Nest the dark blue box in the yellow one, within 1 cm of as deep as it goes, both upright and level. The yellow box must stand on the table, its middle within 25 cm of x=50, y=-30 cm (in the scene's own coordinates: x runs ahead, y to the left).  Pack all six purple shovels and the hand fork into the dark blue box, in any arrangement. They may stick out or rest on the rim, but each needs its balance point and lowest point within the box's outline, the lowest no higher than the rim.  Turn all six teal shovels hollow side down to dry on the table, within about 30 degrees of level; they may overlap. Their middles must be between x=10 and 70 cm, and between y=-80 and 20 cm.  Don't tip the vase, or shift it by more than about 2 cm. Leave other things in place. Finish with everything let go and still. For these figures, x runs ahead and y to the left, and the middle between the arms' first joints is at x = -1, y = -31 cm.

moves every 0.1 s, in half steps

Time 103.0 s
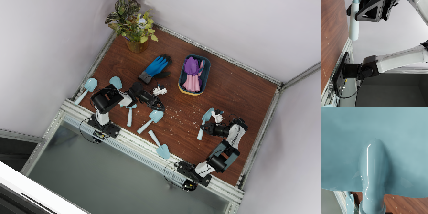C577 R559848297421555526557582499020 L507835319582500443500400500052

R431444559513530538500 L498514496
R431444559514530540500 L499508498
R433446558512530541500
R436446559513528543500
R438444563514528542500
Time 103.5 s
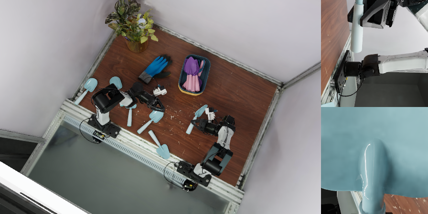C577 R546845304417539540540592494020 L507836319582500443501400501052

R441442566514526542500
R444436566517526543500
R447430574519524542500
R464430563521516532500
R457426557523514533500
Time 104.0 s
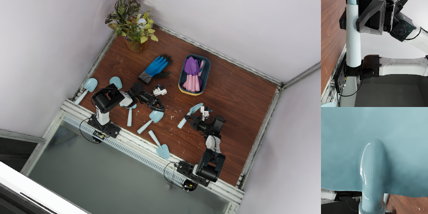C577 R537845311419525552522597488020 L507836319582500443501400501052

R452424551523514533500
R452428547522512529500
R463434539521510523500
R471434535522512518500
R481436534522512513500
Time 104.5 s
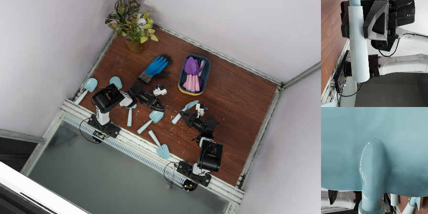C577 R529841317419511558507599491020 L507836319582500443501400501052

R483444529522510512500
R485456523516510510500
R485464519513508509500
R484466517513508509500
R484468517513508509500
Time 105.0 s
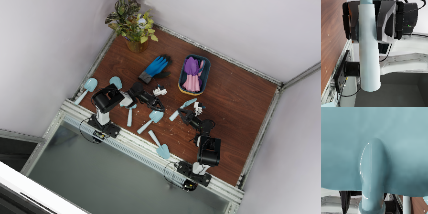C577 R526838320421505561501600494020 L507836319582500443501400501052

R489472514512506505500
R494472510513504503500
R499474507512504501500
R498476505512502501500
R498480505509502500500
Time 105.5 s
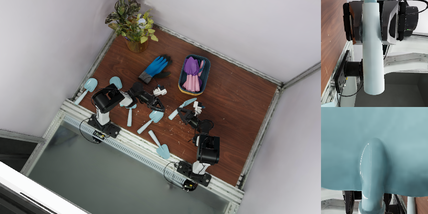C577 R525837321422502563499600495020 L507836319582500443501400501052

R496480504509500500500
R497484504507500501500
R497486504506500499500
R500488504
R499492503
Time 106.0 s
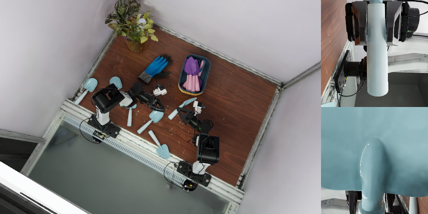C577 R525836321422501563499600497020 L507836319582500443501400501052

R499492503
R501494502
R501494502
R501496502
hold
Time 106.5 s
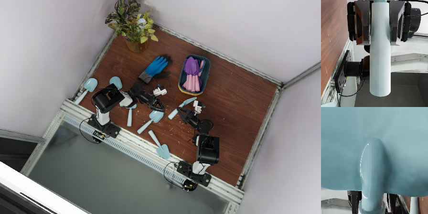C577 R525835321422500563499600499020 L507836319582500443501400501052

hold
hold
hold
hold
hold
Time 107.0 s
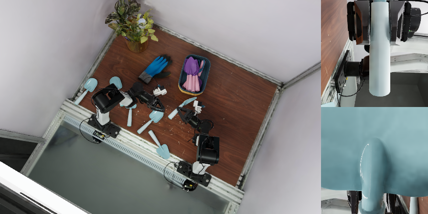C577 R525835321422500563499600499020 L507836319582500443501400501052

hold
L515498490
L533496481
L547494474
L554492470
L554492475
L552496478
